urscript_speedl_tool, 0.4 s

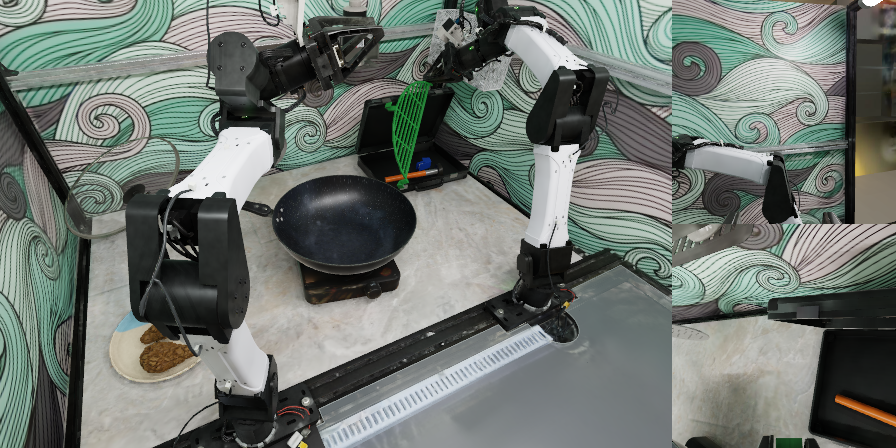R 238 330 975, -68 59 44, 73 48 50, 13. L 44 124 553, 92 -35 17, 18 1 -98, 37. Camera 665, 0 64 77, 100 1 0

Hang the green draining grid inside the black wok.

speedl(in_tool([0.034, -0.082, -0.016, 0.33, 0.16, 0.21]), a=5) # right
rq_move(255) # right
speedl(in_tool([0.003, 0.005, 0.006, -0.04, 0.00, 0.00]), a=5) # left
rq_move(157) # left
